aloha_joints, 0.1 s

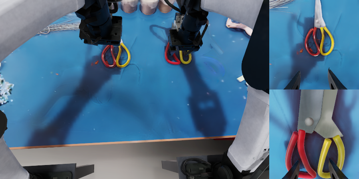R joints 9 126 96 -60 1 8, 411 -198 14, -1 0 -100, 1 -100 0, 50. L joints -30 115 102 -65 -5 -24, 380 55 126, 23 -2 -97, -10 -99 0, 47. Camera 58 0 543, 37 -5 -93, -6 -100 3
[-0.531, 2.000, 1.774, -1.138, -0.086, -0.417, 0.51, 0.151, 2.206, 1.671, -1.050, 0.012, 0.142, 0.55]

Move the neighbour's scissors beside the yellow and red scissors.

[-0.531, 2.000, 1.774, -1.138, -0.086, -0.417, 0.51, 0.151, 2.206, 1.670, -1.048, 0.012, 0.142, 0.51]
